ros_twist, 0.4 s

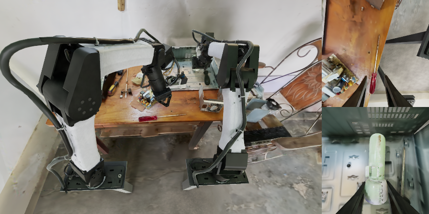R 603 -258 36, 55 -1 -83, -1 -100 1, 42. L 276 -37 101, -12 -30 -94, -94 -26 20, 33. Camera -81 5 560, 58 -4 -81, -4 -100 2

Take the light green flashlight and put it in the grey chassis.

right_twist: {linear: {x: -0.001, y: 0.000, z: -0.002}, angular: {x: 0.00, y: 0.00, z: 0.00}}
right_gripper: {position: 0.000}
left_twist: {linear: {x: -0.027, y: -0.017, z: -0.013}, angular: {x: 0.16, y: -0.18, z: -0.19}}
left_gripper: {position: 0.030}
